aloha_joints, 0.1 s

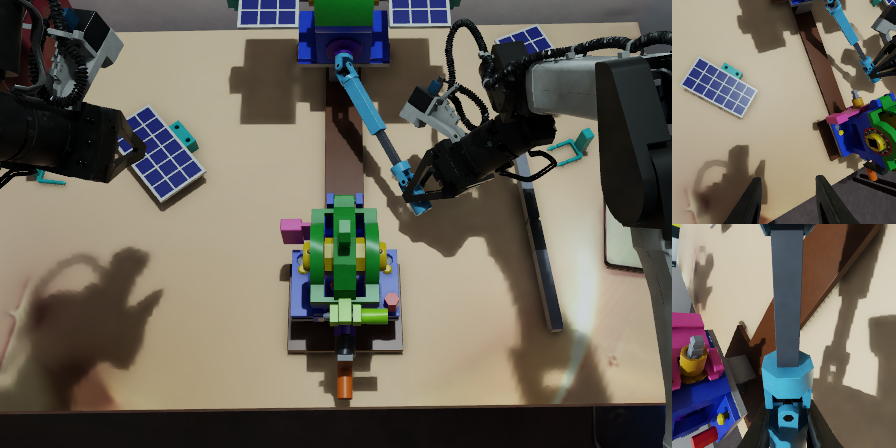R joints 10 153 102 -44 -48 -27, 413 -110 70, -18 72 -67, 49 -52 -70, 24. L joints -7 91 62 -35 18 7, 364 215 278, 38 -36 -85, -35 -91 22, 39. Camera 12 -7 856, 41 0 -91, -1 -100 -1
[-0.115, 1.589, 1.084, -0.605, 0.321, 0.123, 0.42, 0.182, 2.677, 1.788, -0.761, -0.834, -0.464, 0.25]

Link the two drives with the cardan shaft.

[-0.046, 1.525, 1.062, -0.743, 0.355, 0.321, 0.42, 0.182, 2.677, 1.788, -0.761, -0.834, -0.464, 0.00]
